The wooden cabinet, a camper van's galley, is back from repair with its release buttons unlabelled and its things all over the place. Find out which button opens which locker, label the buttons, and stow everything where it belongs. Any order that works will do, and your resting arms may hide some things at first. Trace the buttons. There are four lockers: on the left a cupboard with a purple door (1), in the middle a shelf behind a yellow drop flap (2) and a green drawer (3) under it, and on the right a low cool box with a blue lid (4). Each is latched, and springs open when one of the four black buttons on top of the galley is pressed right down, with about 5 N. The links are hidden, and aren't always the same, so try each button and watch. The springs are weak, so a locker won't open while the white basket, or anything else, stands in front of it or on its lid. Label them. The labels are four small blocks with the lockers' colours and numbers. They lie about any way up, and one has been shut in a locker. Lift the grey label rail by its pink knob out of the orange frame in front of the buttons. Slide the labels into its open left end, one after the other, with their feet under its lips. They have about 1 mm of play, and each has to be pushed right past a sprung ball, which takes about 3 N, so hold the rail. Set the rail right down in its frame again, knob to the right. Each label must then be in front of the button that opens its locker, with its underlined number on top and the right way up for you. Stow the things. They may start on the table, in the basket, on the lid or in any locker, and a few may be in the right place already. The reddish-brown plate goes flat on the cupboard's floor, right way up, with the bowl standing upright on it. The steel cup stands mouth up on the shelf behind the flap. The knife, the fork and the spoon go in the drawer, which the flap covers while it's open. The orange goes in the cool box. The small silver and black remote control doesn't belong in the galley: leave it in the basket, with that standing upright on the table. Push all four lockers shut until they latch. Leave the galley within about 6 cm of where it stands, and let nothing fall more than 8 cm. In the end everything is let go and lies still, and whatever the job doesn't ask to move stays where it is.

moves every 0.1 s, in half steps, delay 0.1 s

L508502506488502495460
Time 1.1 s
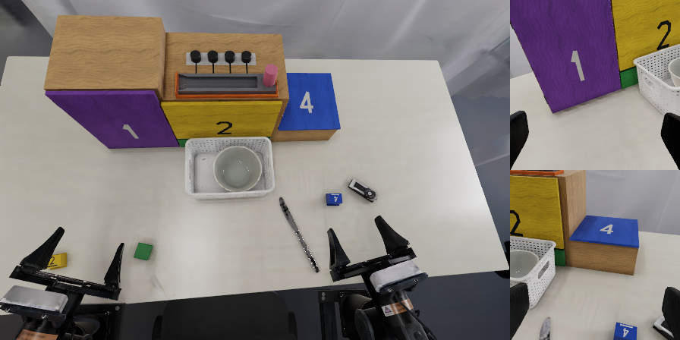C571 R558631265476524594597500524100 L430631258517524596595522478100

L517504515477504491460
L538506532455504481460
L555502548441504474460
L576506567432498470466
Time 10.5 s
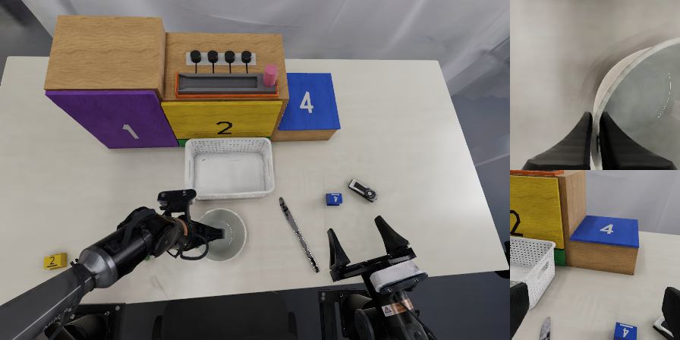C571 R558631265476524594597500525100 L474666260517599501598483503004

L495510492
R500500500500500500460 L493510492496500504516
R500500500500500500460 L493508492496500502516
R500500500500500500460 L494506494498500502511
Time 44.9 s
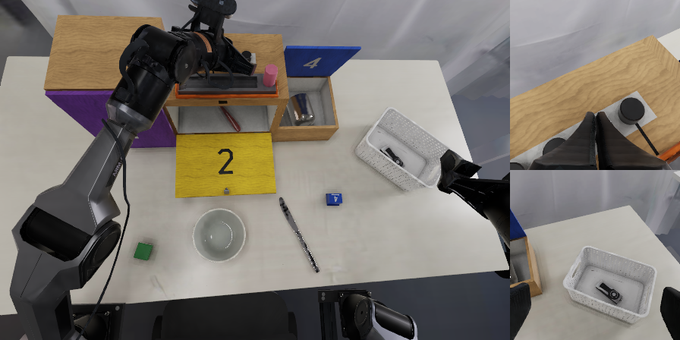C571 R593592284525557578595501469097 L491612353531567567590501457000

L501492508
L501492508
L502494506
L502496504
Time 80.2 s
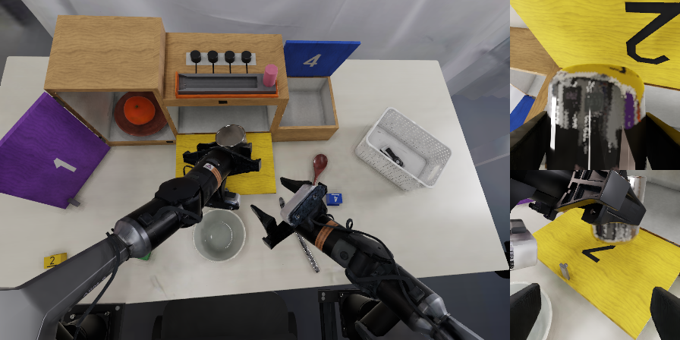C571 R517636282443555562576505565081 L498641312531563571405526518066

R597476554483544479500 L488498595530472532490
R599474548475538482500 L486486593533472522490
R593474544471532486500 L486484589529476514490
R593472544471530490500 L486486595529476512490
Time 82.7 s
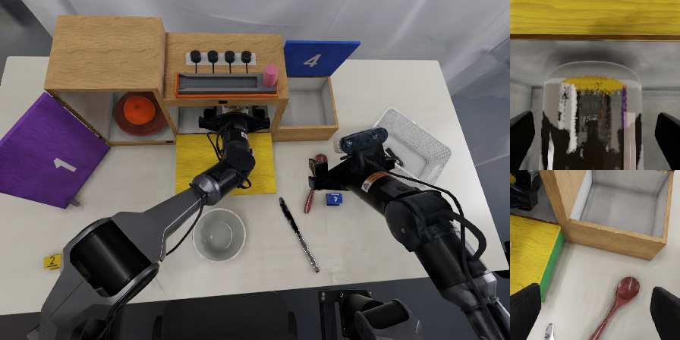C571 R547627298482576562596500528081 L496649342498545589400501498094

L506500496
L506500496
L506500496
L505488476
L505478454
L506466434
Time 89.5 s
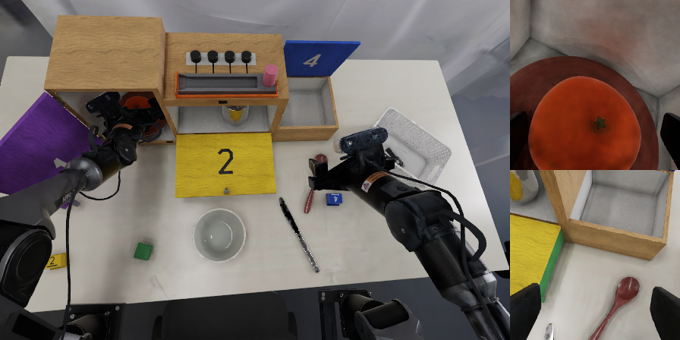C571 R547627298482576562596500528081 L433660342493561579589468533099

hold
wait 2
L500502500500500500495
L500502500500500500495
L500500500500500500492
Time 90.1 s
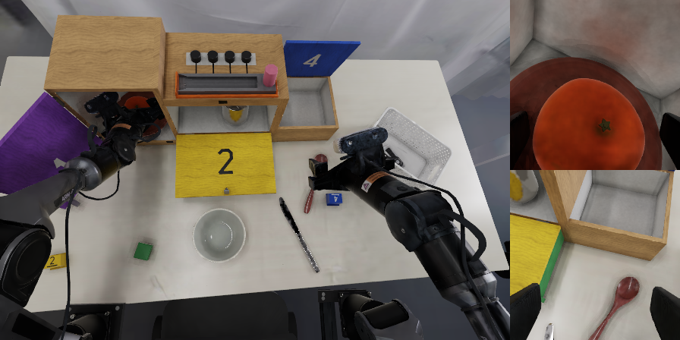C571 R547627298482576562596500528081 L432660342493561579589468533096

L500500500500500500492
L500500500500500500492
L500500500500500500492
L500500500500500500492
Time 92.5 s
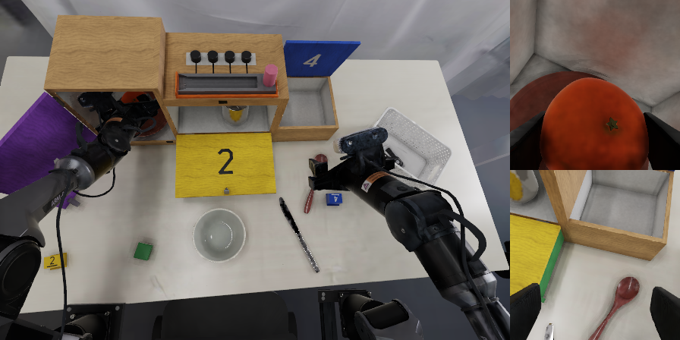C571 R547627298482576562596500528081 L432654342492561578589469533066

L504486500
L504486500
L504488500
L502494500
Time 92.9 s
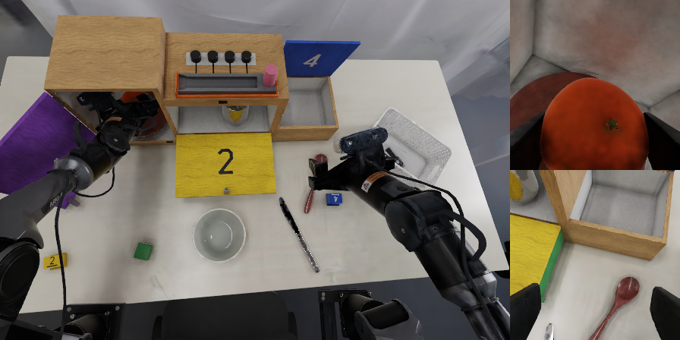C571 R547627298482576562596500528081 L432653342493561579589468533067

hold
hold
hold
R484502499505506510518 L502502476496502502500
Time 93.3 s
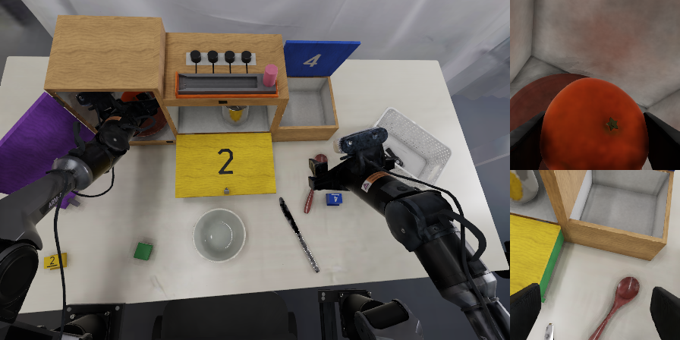C571 R547627298482576562596500528081 L432653342493561579589468533067

R466502496509512523518 L503506452492506503500
R440502490513520543509 L507512426488512505500
R423500487518524557500 L512520413486514507500
R413498484516524571500 L520522397484518507500
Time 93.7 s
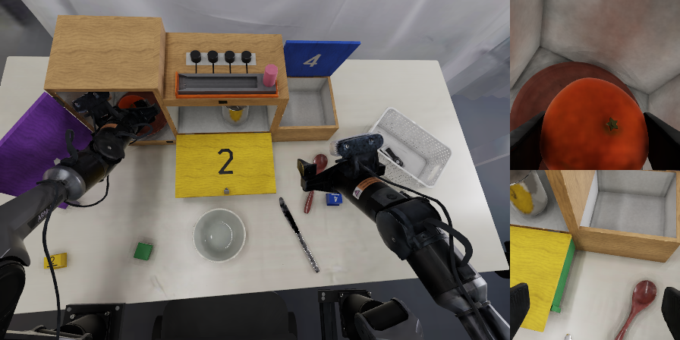C571 R541628298476571566597512522099 L432652335494563577590470531067

R409494484513520579500 L527522385482522505500
R409492482505514584500 L544528371480528505500
R419490485501512580500 L555536359478532503500
R439494486496506564500 L542530400484522503500
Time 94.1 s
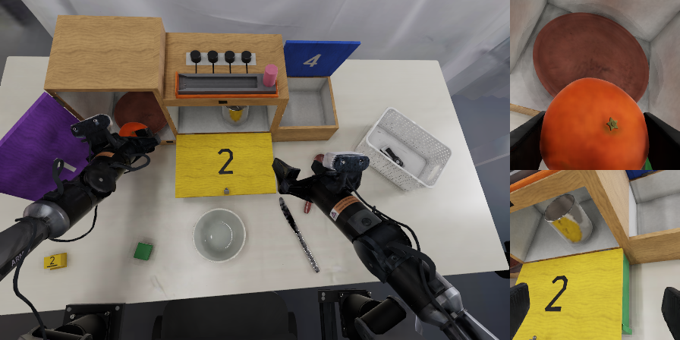C571 R526628295459553574586549513099 L435654316501570571594475523067

R439498482488496565500 L541532396482522501500
R427498475482490571500 L541532382480524499500
R422498471471484580500 L541530358474524492500
R424496471467482580500 L535528350473522488500
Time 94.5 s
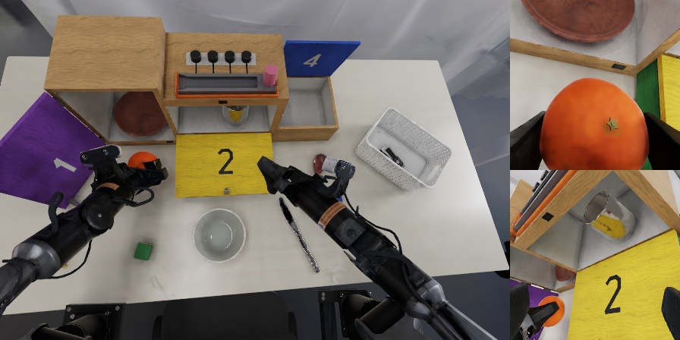C571 R515627293441539571561579508099 L442657298510576564596476514067

R436496472466480570500 L539512362472510474500
R444496472468480558500 L544498373470500462500
R461496478473484542500 L564480406467486448500
R473498482480486531500 L580470433462476437500
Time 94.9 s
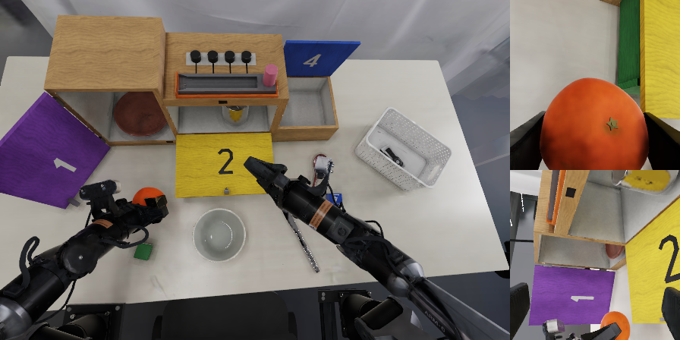C571 R505626290423525559528596496099 L448656278525581552592463513067

R487500487489492517500 L588462471458466435500
R495500492493496510500 L590454502456460433500
R498502494 L589450524454456435500
R500504496 L586454531450456437500
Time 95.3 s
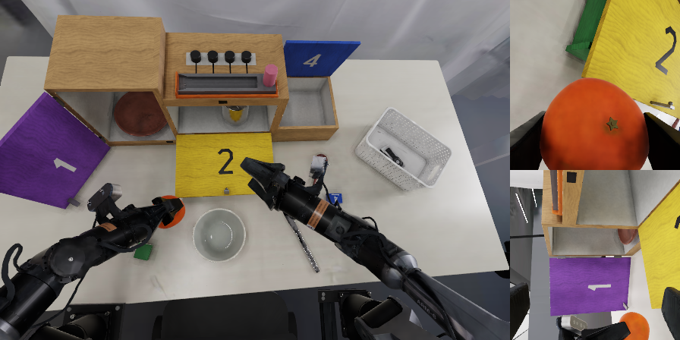C571 R502626288419521555519598491099 L462649274545578543569439539067

R500504496 L586458533446458438500
R500504494 L586458535444460438500
R500504496 L586458537442462438500
R500504496 L588458538440464438500
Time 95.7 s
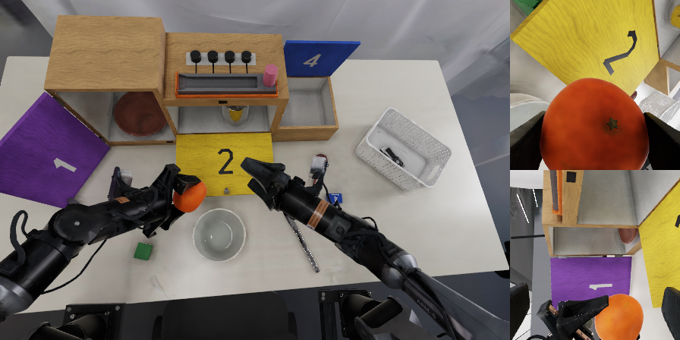C571 R502626288419520554518598490099 L475640282560570537533435569067

L586460539440468440500
L584462539440470442500
L574470535443476448500
L564476530449480455500
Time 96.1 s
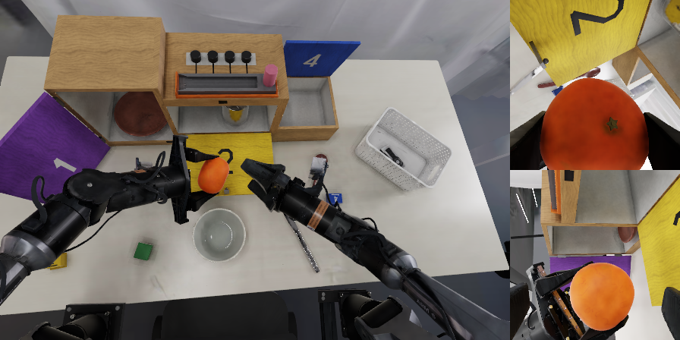C571 R502626288419521554518598490099 L488631290575558532498454589067

L549488519460486465500
L537494512469490476500
L526502502481496487500
L518506495488500493500
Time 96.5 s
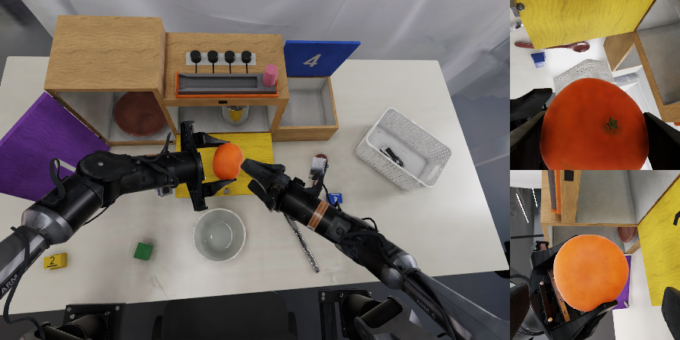C571 R502626288419521554518598490099 L494627295581550530482473594067

L512510493492502496500
L510510493492502498500
L511512491492504498500
L511512491494504498500
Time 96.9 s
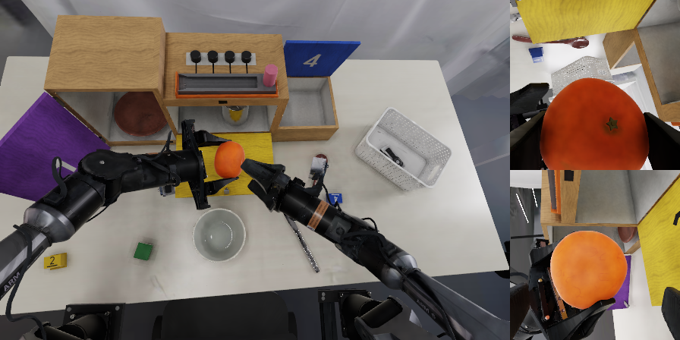C571 R502626288419521554518598490099 L495627295582549530481475595067

L508510493496504498500
L506506494
L502504496
hold
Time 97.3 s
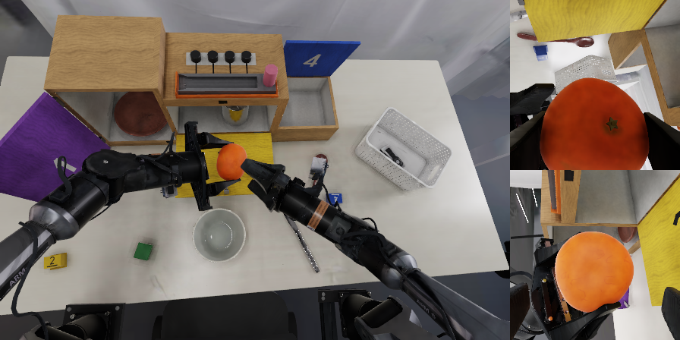C571 R502626288419521554518598490099 L496628294583549528481477596067

hold
hold
hold
hold
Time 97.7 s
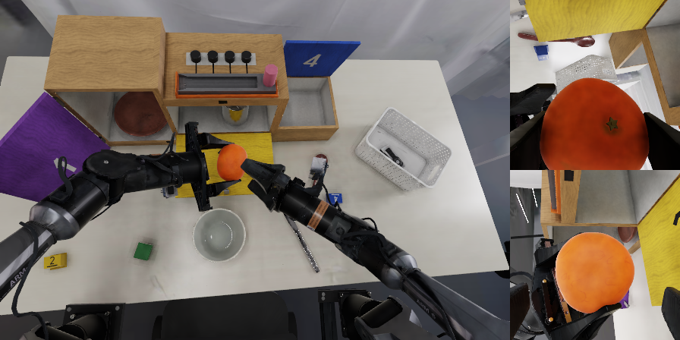C571 R502626288419521554518598490099 L496628294583549527482477596067

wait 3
R483502513502500498500
R468504526
R460504536
R462502538
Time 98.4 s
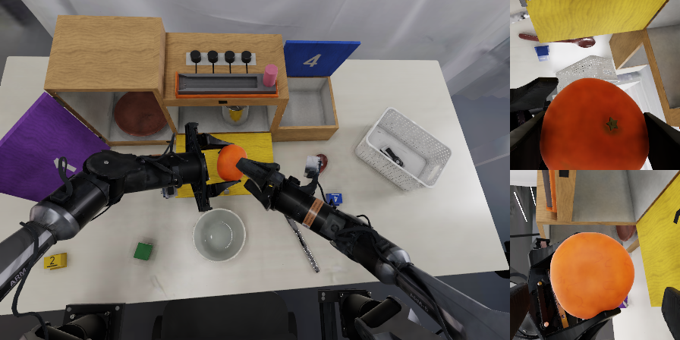C571 R499627289418521553518598489099 L496628294583549527482477596067

R466502534
R470502530
R481500523
R491498515
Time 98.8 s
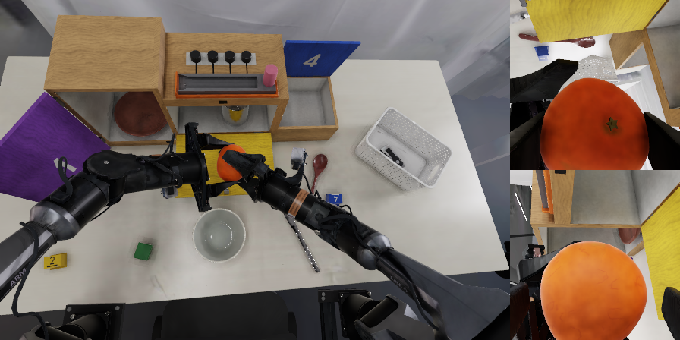C571 R493629293418521553518598489099 L496628294583549527482477596067

R497496510
R499494508
R499494508
R499494508
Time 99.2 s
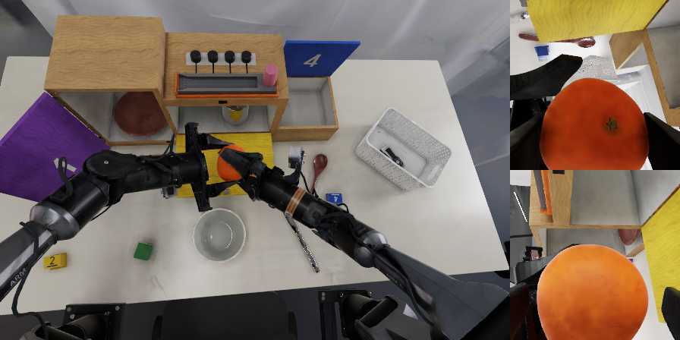C571 R493629294418521553519598489099 L496628294583549527482477596067

R500494506
R500496504
hold
hold
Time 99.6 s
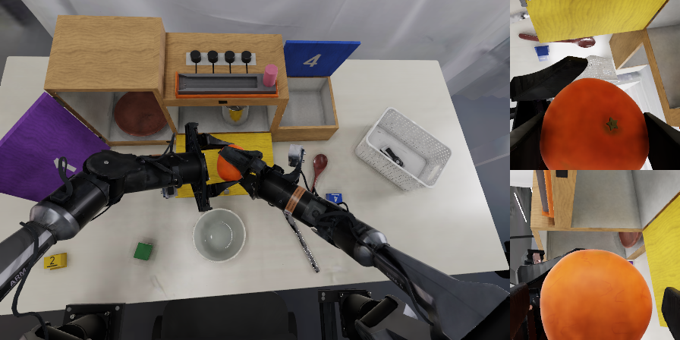C571 R493628295419521554519598490099 L496628294583549527482477596067

hold
R500500500500500500495
R500500500500500500495
R500500500500500500492
R500500500500500500492
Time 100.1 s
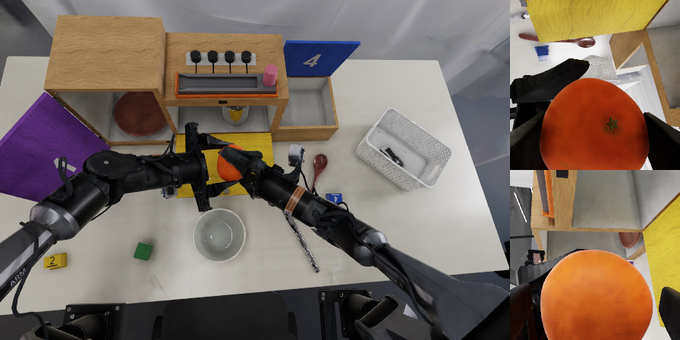C571 R493628295419521554519598490093 L496628294583549527482477596067

R500500500500500500492
R500500500500500500492
R500500500500500500492
R500500500500500500492
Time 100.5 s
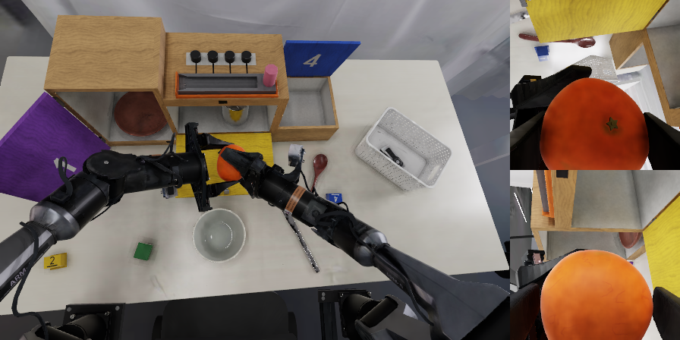C571 R493628295419521554519598490081 L496628294583549527482477596067

R500500500500500500492
R500500500500500500492
R500498500500500500492
R500498500500500500492
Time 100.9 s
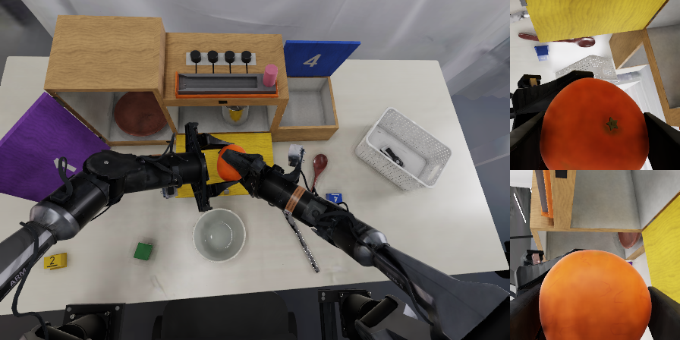C571 R493629295419522554519598490070 L496628294583549527482477596067

R500498500500500500492
R500498500500500500492
R500498500500500500492
R500498500500500500495
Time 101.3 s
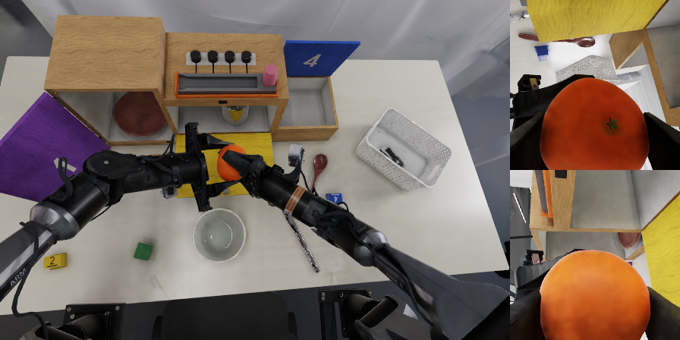C571 R493629295419522554519598490064 L496628294583549527482477596067

R500498500500500500495
R500498500500500500506
hold
hold
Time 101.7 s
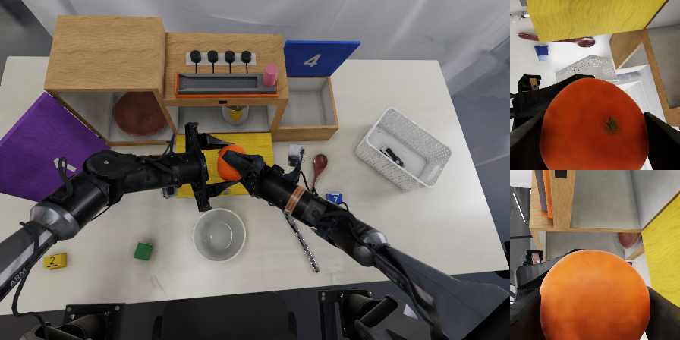C571 R493629295419522554520598490064 L496628294583549527482477596067

hold
L500500500500500502521
L500500500500500502521
L500500502500500500512
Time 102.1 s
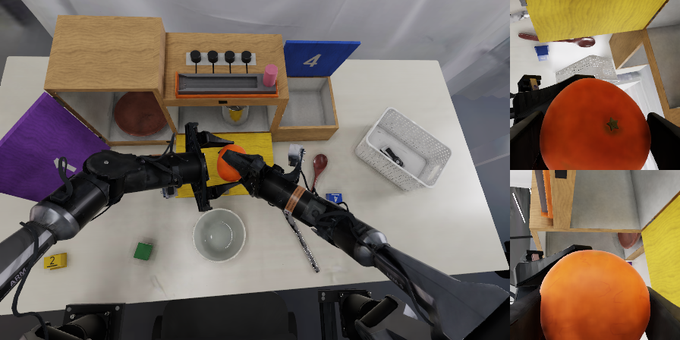C571 R493629295419522554520598490064 L496628294583549527482477596080

hold
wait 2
R517506509509504489500 L480488495
R535510520515510477500 L461476488
R566520538527516456500 L441466480
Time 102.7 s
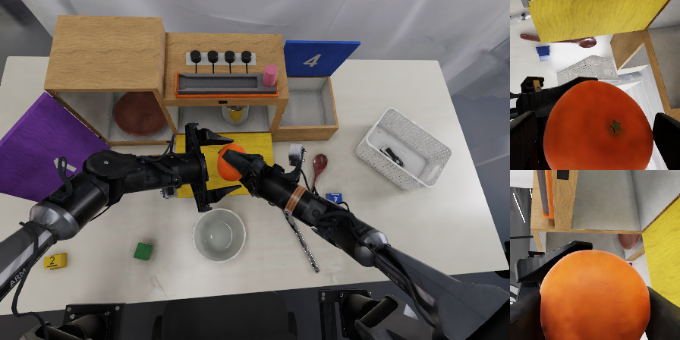C571 R493628295420522555522597492064 L495628293583549527482478596086

R591530552534522438500 L431460476500498502500
R611536559535524424500 L443468478507502508500
R618538560533522418500 L457480483515506515500
R622538562529516414500 L461492490532514528500
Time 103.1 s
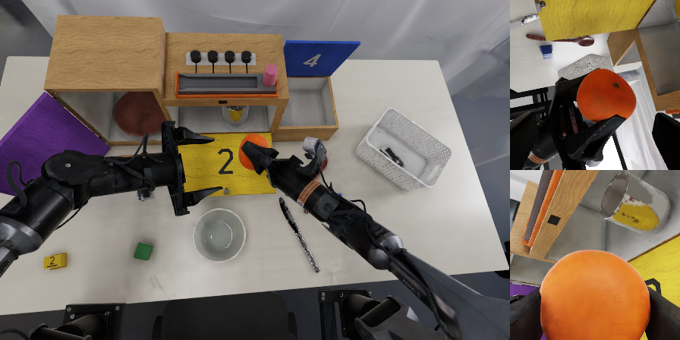C571 R507632304436534568552585506064 L486622291582550527483475595086

R624532564526512411500 L454498493546522541500
R622528570520506409500 L444502498557526552500
R620526572516500409500 L437504506563528556500
R609528589506492408500 L433502514564530558500
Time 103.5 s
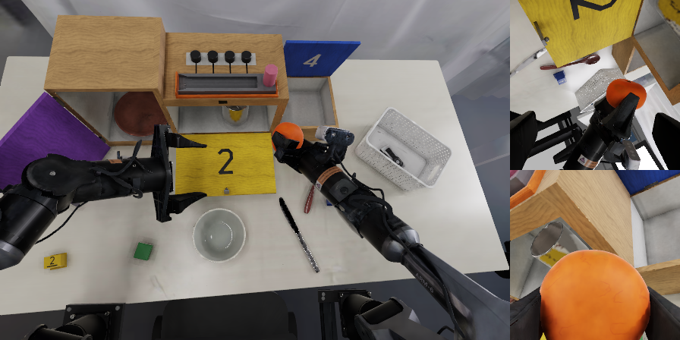C571 R527636315461549578586550512064 L480623288575560528504454589086

R598534602500486408500 L431502518564530560500
R583540619492478411500 L429502516562532562500
R571542615487476421500 L429500516562532564500
R549538583486478443500 L449498515543522545500
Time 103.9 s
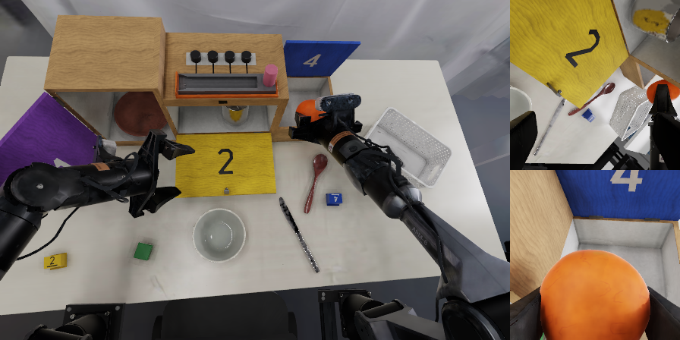C571 R543639333482562577598503520064 L470625289560572535538435566086

R531562580475472454500 L449500513541522545500
R518586591467466456500 L445502513543528549500
R503606580460468463500 L435502512550536561500
R492614556458474471500 L431500512552540565500
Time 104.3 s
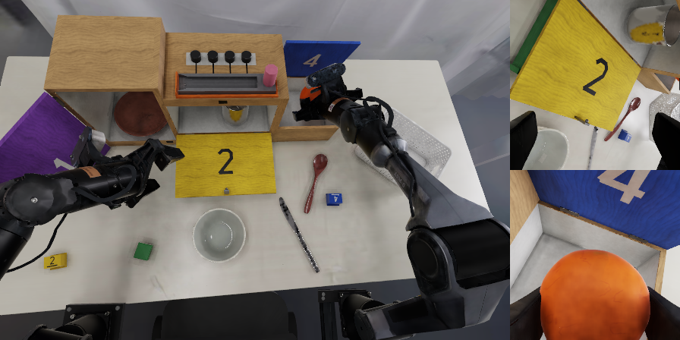C571 R548648349489574566591480537064 L462626290548577542564437543086

R490598525463486482500 L431500512550540567500
R494580508473492488500 L431498514546542569500
R494558498484496493500 L433498514544542569500
R496546498492496496500 L435498512542542569500
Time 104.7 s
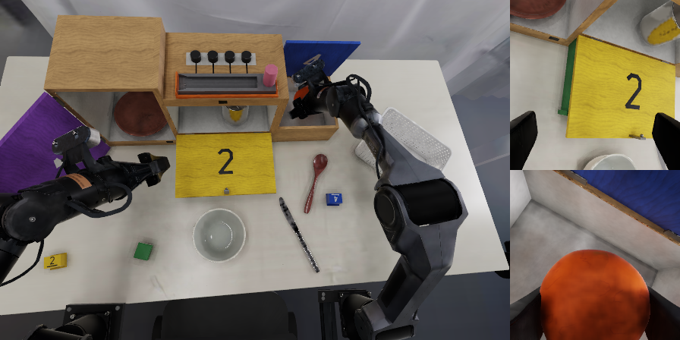C571 R547662355493586551585479548064 L451627291531580551590459510086

R496530498 L443496512536538562500
R496518500 L449494511531534554500
R496510502 L463490512523526542500
R496508502 L473490508518518529500
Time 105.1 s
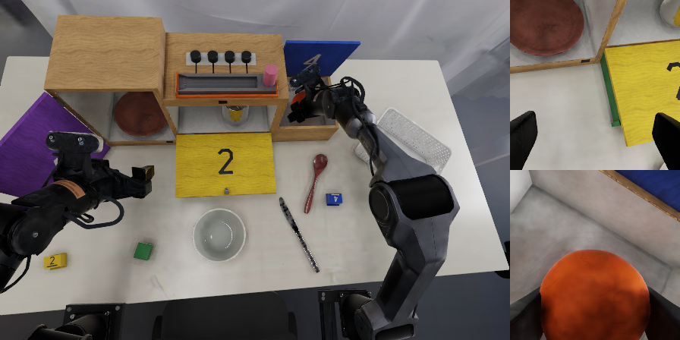C571 R547666354493587549585479549064 L443628292517580558598490484086

R496508502 L481490509513510517500
R496508502 L490488507511504509500
R498506500 L494488508510502503500
L496488508508500501500
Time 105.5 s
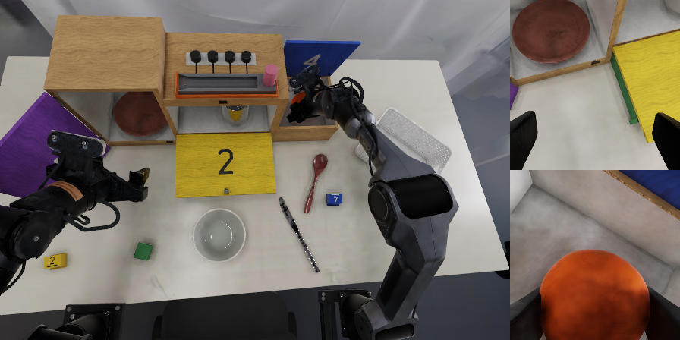C571 R547667354493587549585479549064 L441628292514579559598500478086

L496488508508500501500
L496488508508498501500
L496490506506498500500
L496494504
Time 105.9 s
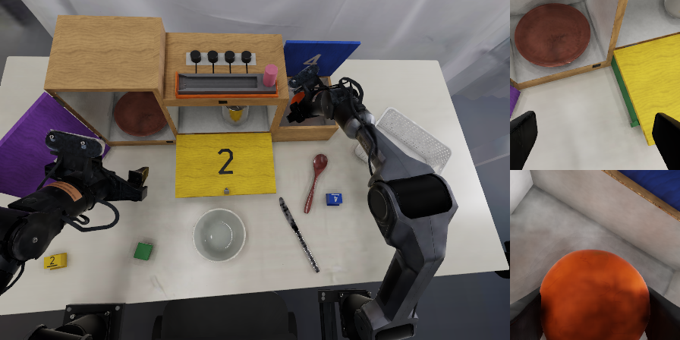C571 R547667355493587549584479549064 L441627292514578561597501477086

hold
hold
hold
hold
R500502498498500500522 L500500500500500500495
